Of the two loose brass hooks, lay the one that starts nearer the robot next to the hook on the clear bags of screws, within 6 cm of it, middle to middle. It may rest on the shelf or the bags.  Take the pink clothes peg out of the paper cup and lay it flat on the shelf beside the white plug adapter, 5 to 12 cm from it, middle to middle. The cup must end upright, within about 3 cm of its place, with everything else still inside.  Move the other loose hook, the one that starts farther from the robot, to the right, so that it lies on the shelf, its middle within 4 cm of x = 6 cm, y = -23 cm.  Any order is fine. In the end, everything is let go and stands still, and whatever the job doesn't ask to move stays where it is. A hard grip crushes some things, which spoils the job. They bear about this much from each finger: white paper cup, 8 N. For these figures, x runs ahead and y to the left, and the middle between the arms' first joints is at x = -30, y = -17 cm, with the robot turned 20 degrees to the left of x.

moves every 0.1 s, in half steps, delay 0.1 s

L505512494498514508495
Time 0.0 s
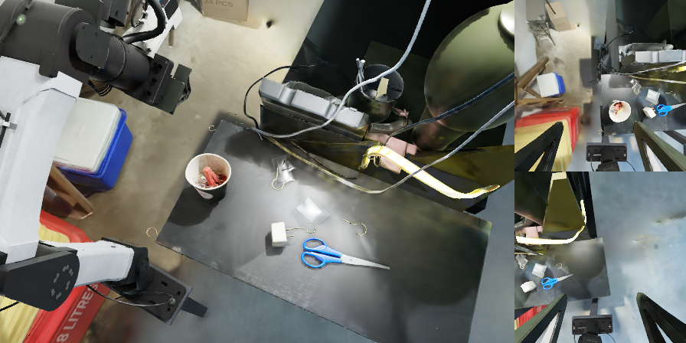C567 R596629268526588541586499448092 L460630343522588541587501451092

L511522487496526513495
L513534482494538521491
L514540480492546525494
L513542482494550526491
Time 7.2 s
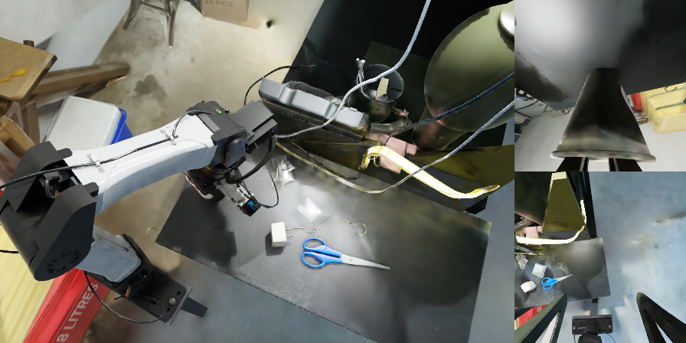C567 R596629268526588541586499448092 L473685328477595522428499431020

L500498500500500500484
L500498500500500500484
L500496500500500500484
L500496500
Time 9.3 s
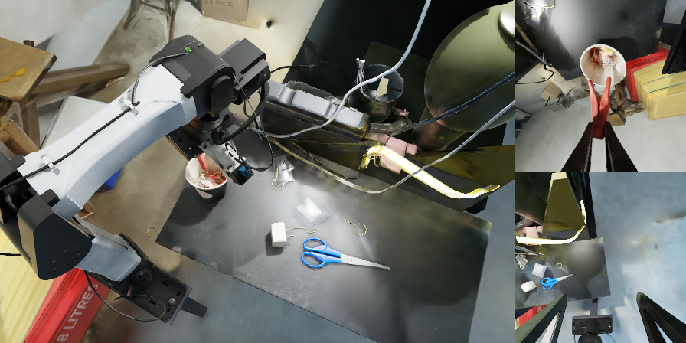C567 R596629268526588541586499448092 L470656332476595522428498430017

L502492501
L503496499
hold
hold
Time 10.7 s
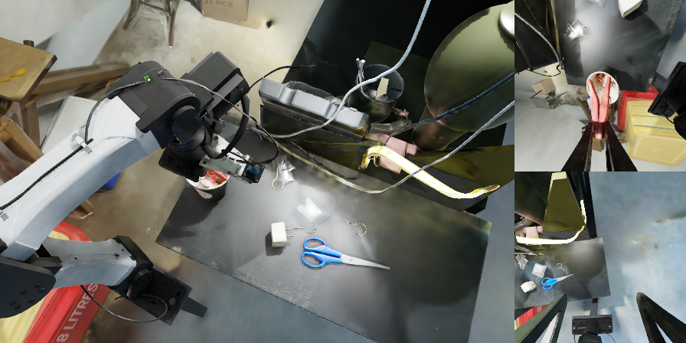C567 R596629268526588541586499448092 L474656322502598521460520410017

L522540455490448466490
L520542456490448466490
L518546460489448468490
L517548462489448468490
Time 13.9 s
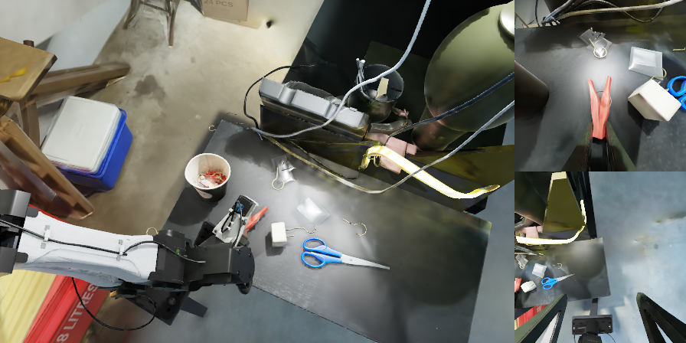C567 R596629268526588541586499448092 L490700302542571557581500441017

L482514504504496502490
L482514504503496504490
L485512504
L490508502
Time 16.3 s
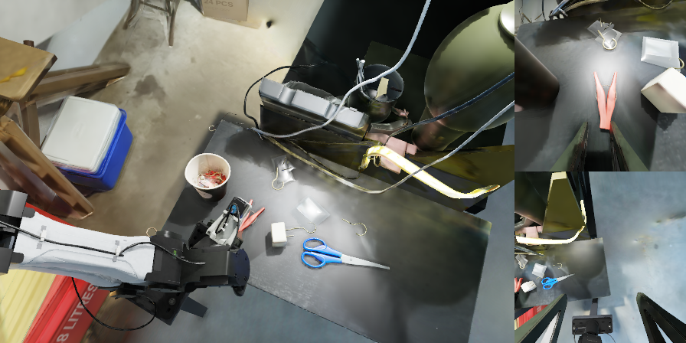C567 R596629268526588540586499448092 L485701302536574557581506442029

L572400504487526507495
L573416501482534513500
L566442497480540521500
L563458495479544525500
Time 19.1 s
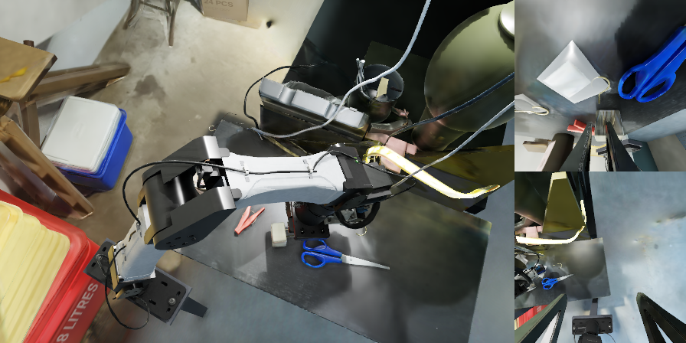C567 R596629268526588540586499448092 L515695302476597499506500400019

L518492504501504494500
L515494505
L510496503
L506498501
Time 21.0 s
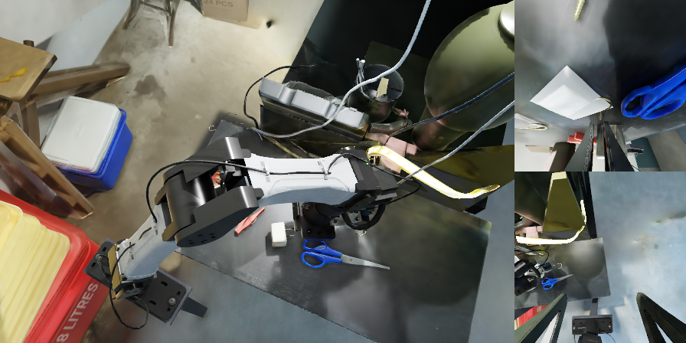C567 R596629268526588540586499448092 L518700303473596498504499400014

L497510496502498505500
L496512496502498505500
L496514496502498505500
L497516496502498505500
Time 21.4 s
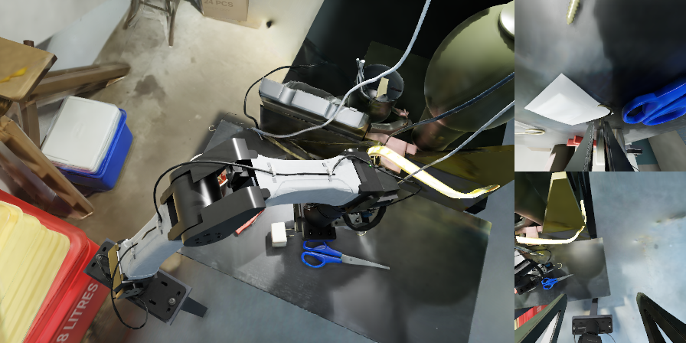C567 R596629268526588540586499448092 L518702303471596497504498400014

L496512498
L496510498
L495510497
L495510497
L495510497
L495510497
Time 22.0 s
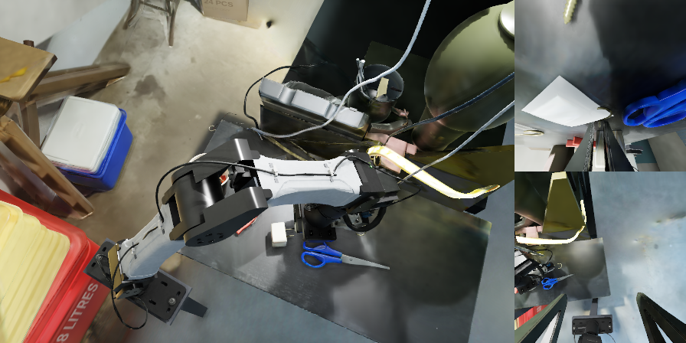C567 R596629268526588540586499448092 L518703303470595497505499400014

L495510497
L495510497
L495510497
L493508496500500504487
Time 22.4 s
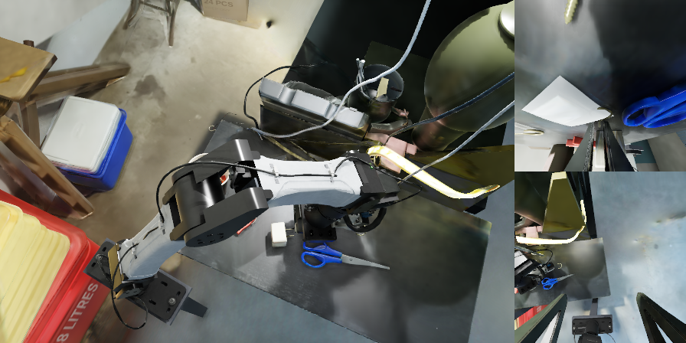C567 R596629268526588540586499448092 L518703303470595498505499400014

L493508496500500504487
L494508499
L494506499
L494506499
L494506499
L500498500502500501500
L504490502
L505476503501500494500
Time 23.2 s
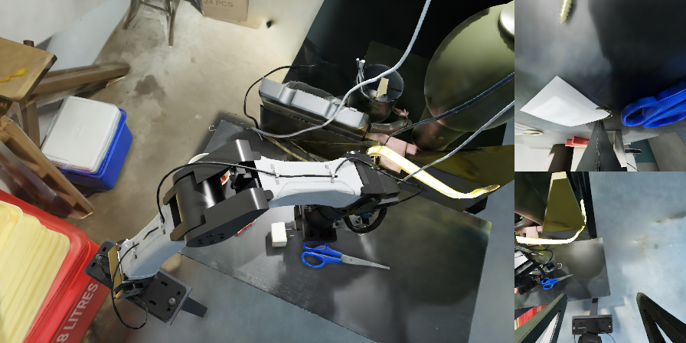C567 R596629268526588540586499448092 L518703303470595498505499400002

L507464504501500489500
L504450502502500483500
L503434504504500478500
L501436503504500479500
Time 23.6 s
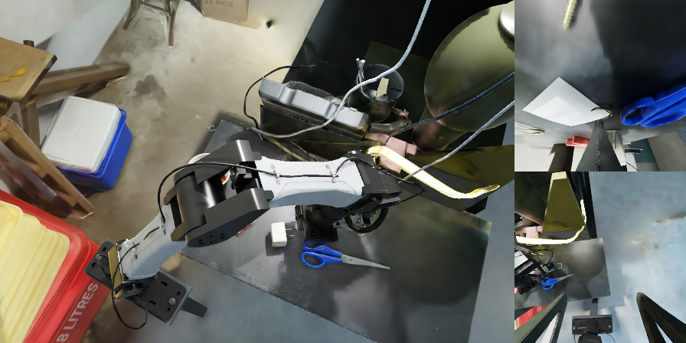C567 R596629268526588540586499448092 L518701303471596498505499400002

L499452502501500485500
L496472500500500491500
L494480499499500493500
L494480499499500493500
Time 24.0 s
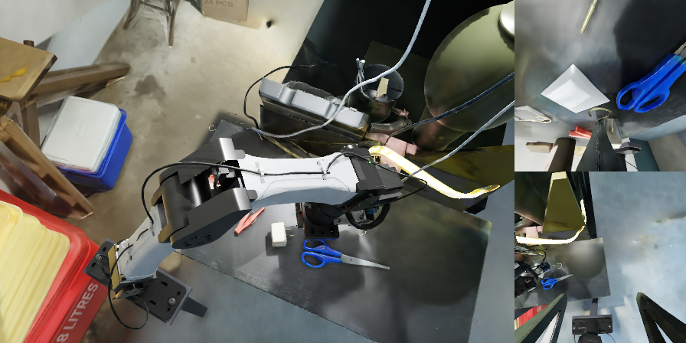C567 R596629268526588540586499448092 L519697303475597499505500400002

L494478499499500493500
L498478499501502494500
L500482500
L500492500
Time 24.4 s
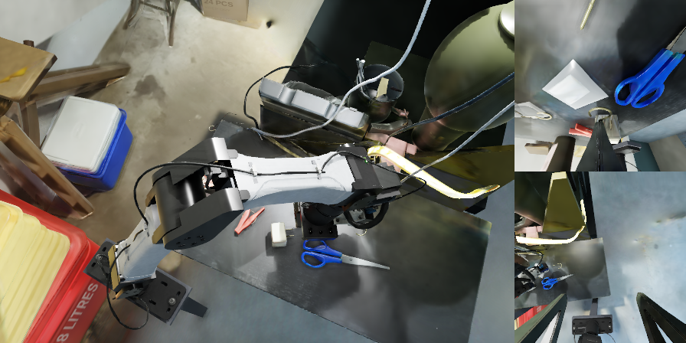C567 R596629268526588540586499448092 L519695302478598499504500400002

hold
hold
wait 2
L496500512500514500500
L495498524501530498500
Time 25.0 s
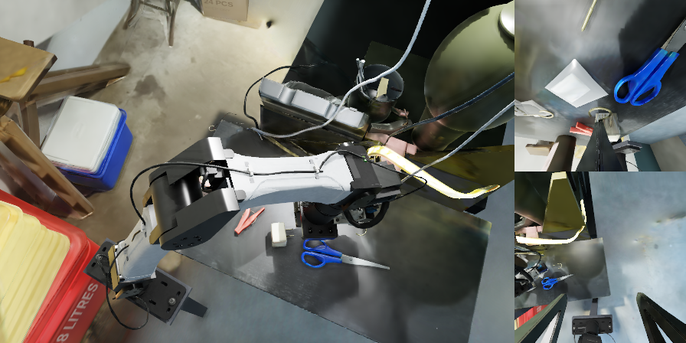C567 R596629268526588540586499448092 L519694302478598499503500400002

L486496538504544497500
L481492551506550496500
L464492563508552497500
L454496571510554498500
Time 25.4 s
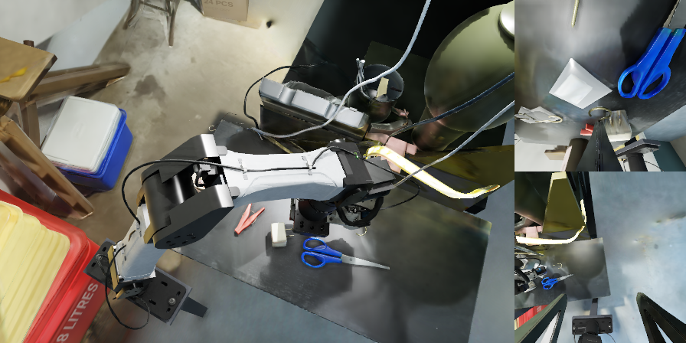C567 R596629268526588540586499448092 L517694306481598502484499401002

L441504569508552502500
L442508563504548504500
L448510555504542506500
L468506538502530505500
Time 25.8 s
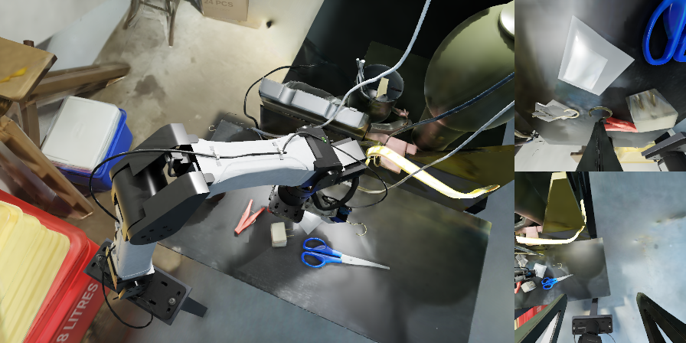C567 R596629268526588540586499448092 L509696315484598508462501408002

L476510530501524503500
L480512526501518503500
L477514524501516503500
L479514523501512503500
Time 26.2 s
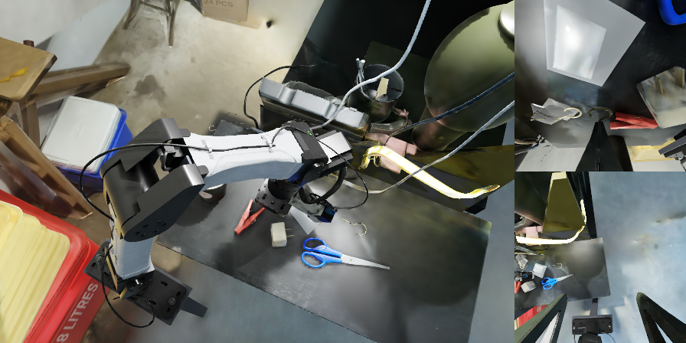C567 R596629268526588540586499448092 L505698318483598508451499413002

L486508520501510503500
L491508518502506501500
L495510515
L493514514
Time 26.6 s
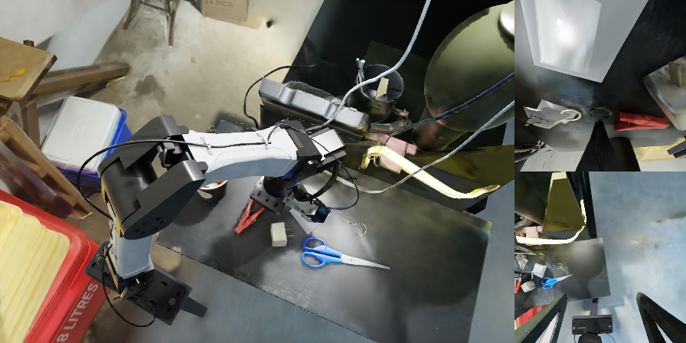C567 R596629268526588540586499448092 L503700320484598508447498416002

L492512512
L492512512
L493514510
L495510511
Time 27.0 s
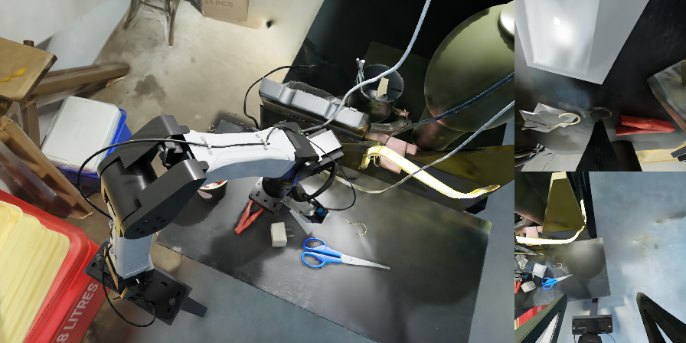C567 R596629268526588540586499448092 L503701320484598509446499416002

L495508511
L495508511
L495508511
L495506511
L496508509
L496506509
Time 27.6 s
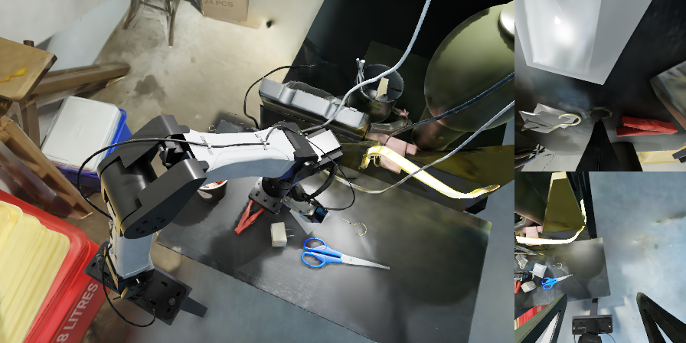C567 R596629268526588540586499448092 L503702321485598509446499416002

L497506505
L496506503
L497506501
L500506500
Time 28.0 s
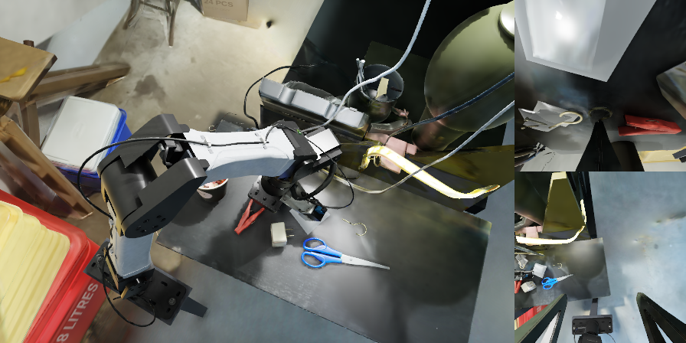C567 R596629268526588540586499448092 L502702322484598510446499416002

hold
hold
hold
hold
L502500501499500502519
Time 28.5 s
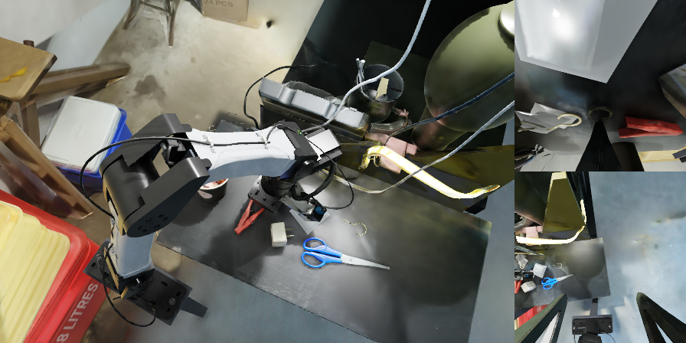C567 R596629268526588540586499448092 L502702322483598509446499416002

L502500501499502502519
L502498501500500500512
hold
hold
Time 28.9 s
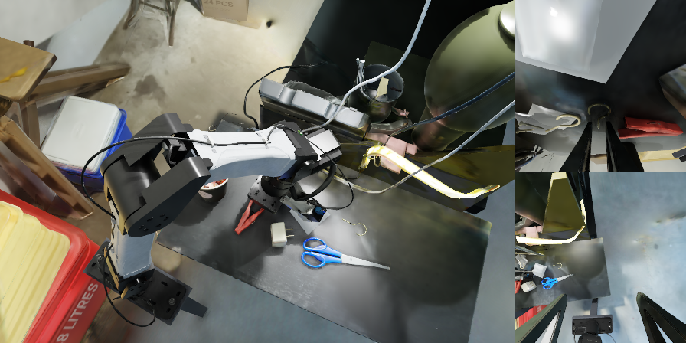C567 R596629268526588540586499448092 L502703322483598509446498416019

hold
L509482496500502496500
L513464491501502494500
L531444478502502483500
L548426466505500471500
L567418455504498462500
L579420445498496454500
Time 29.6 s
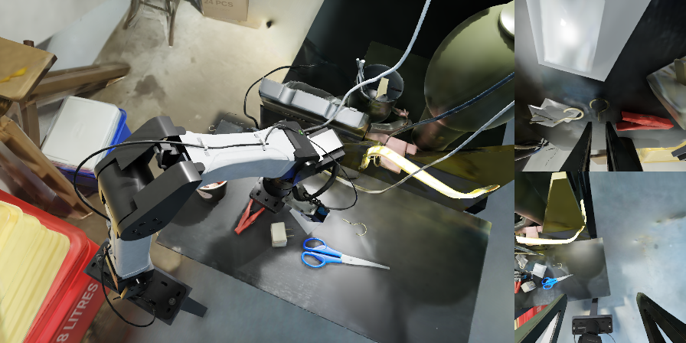C567 R596629268526588540586499448092 L504698320487599511446502416019

L567438451495494462500
L573448452489492459500
L584452452486490453500
L567456460487492462500
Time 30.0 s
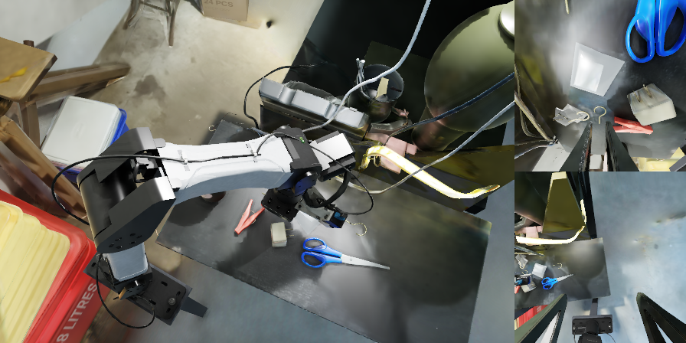C567 R596629268526588540586499448092 L514692314504599510448510415019

L567460460483492462500
L578468461479492456500
L593476461475492452505
L584490457470494456505
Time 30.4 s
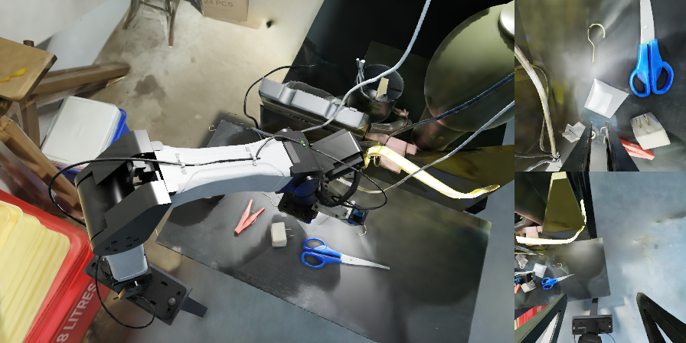C567 R596629268526588540586499448092 L526690312523597506455516412020

L552498459474496471500
L536518460473498482500
L527532464475498488500
L528534467478500487500
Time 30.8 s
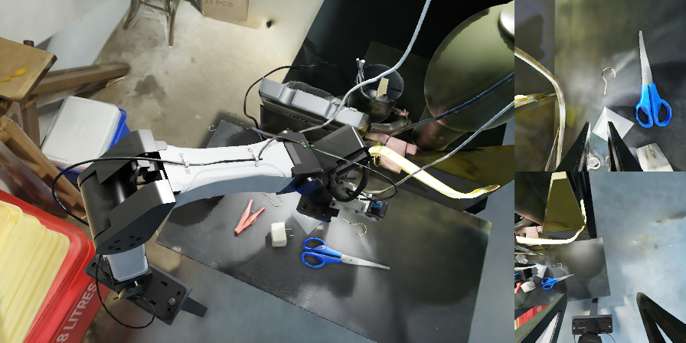C567 R596629268526588540586499448092 L537688311542591499461517410023

L518530469479500489500
L511520470481500493500
L505520471484500496500
L504520473487502496500
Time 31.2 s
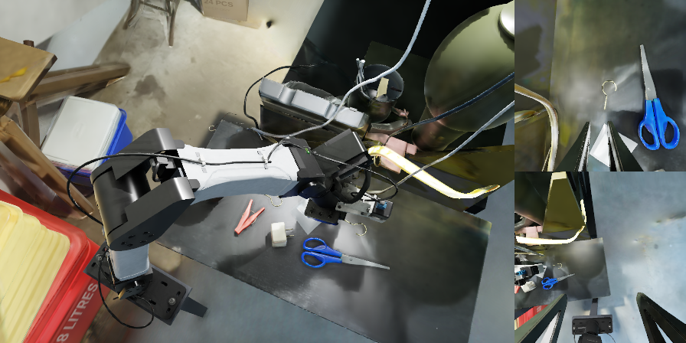C567 R596629268526588540586499448092 L541692309547588495462515409023

L504522475488502496500
L502524474489502499500
L503522477489502499500
L503522477489500499500
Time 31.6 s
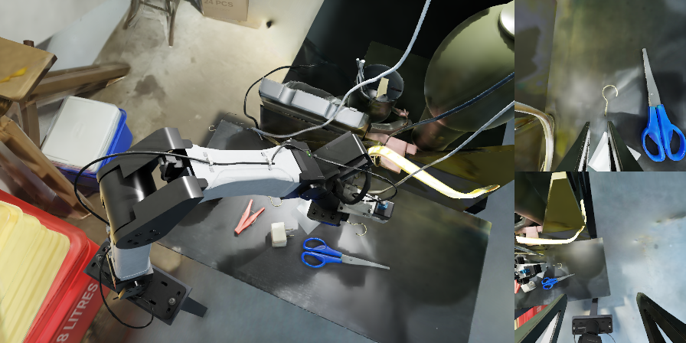C567 R596629268526588540586499448092 L543694309549587493463514408023

L498516477489502499500
L494512477489502499500
L494508477491502500500
L494508477491502500500
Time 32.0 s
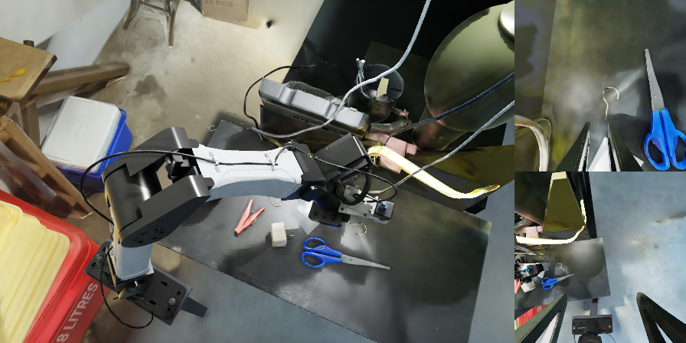C567 R596629268526588540586499448092 L544696309550586493463513408023

L496506478491502500500
L494506477493502501500
L496504482494502499500
L498500490
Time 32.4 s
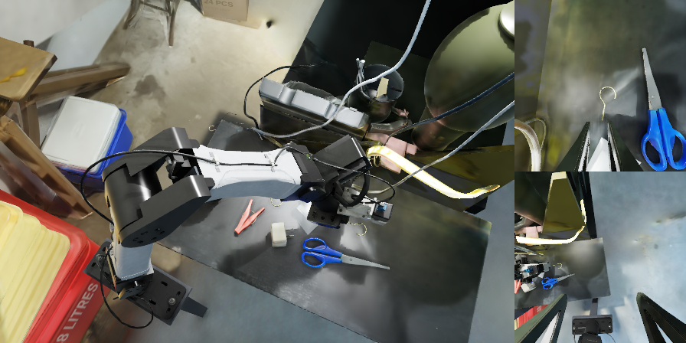C567 R596629268526588540586499448092 L543697308550586491463511408023

L502496492
L502494496
L501494498
L501496498
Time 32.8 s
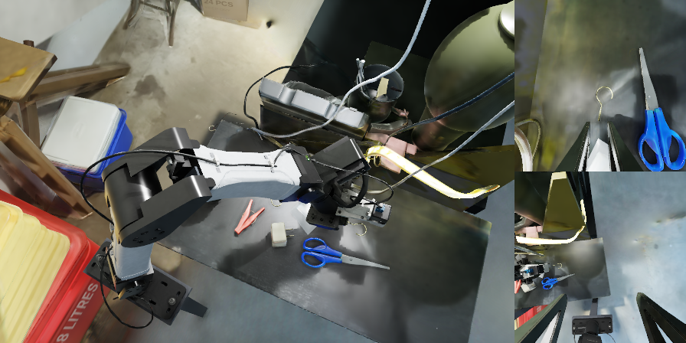C567 R596629268526588540586499448092 L543698307550586489463509408023

L503494499
L503494499
L502494501
L502494501
L502494501
L501494503
L501494503
L501496503
L502496501
L502496501
L502496501
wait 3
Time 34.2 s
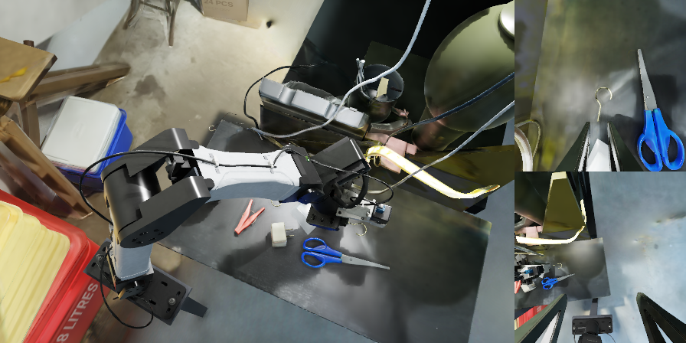C567 R596629268526588540586499448092 L543697306550586489463510408023

hold
L504510500
L507518499
L505526498
L499534497499498506500
L495542497498498508500
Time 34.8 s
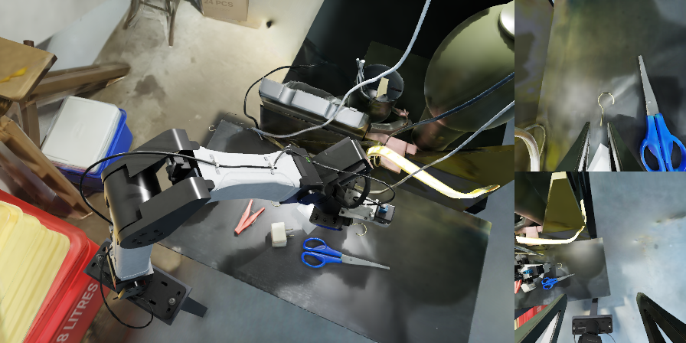C567 R596629268526588540586499448092 L545696307553584490463512408023

L492550498497498510500
L487558498496498512500
L486562497498498513500
L486554497498498513500
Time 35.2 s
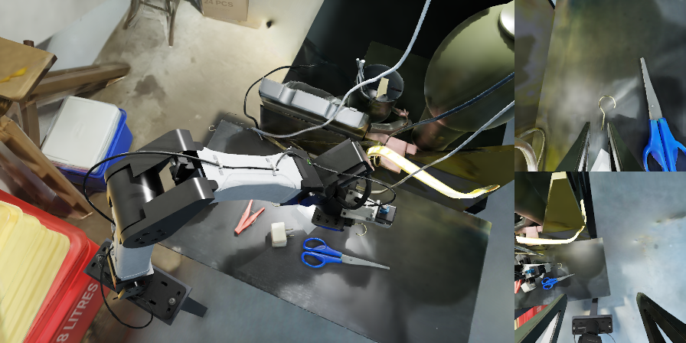C567 R596629268526588540586499448092 L546697306554583490463513408023

L486546497498500513500
L487542498496500512500
L487540500497498510500
L487540500497498510500
